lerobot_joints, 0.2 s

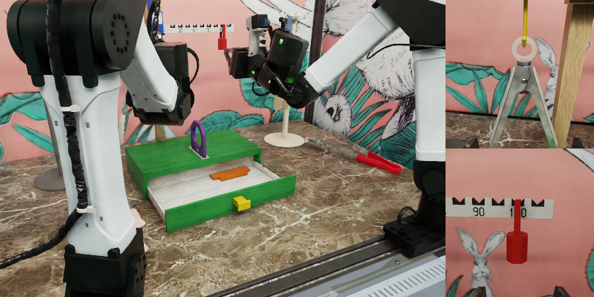R joints 33 102 55 64 26 -7, 463 -93 318, 96 10 26, 10 -99 -1, 48. L joints -33 93 48 47 -40 1, 439 148 264, 99 13 1, 13 -99 1, 69. Camera -320 291 410, 84 -37 -38, -40 -91 0
{"right_j1.pos": 32.7, "right_j2.pos": 102.1, "right_j3.pos": 55.3, "right_j4.pos": 64.1, "right_j5.pos": 25.6, "right_j6.pos": -7.0, "right_grip.pos": 51, "left_j1.pos": -33.2, "left_j2.pos": 92.6, "left_j3.pos": 48.2, "left_j4.pos": 46.8, "left_j5.pos": -40.4, "left_j6.pos": 1.2, "left_grip.pos": 74}

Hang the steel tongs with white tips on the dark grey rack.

{"right_j1.pos": 32.7, "right_j2.pos": 102.1, "right_j3.pos": 55.3, "right_j4.pos": 64.1, "right_j5.pos": 25.6, "right_j6.pos": -7.0, "right_grip.pos": 51, "left_j1.pos": -32.3, "left_j2.pos": 93.8, "left_j3.pos": 49.7, "left_j4.pos": 46.4, "left_j5.pos": -39.3, "left_j6.pos": 1.1, "left_grip.pos": 74}
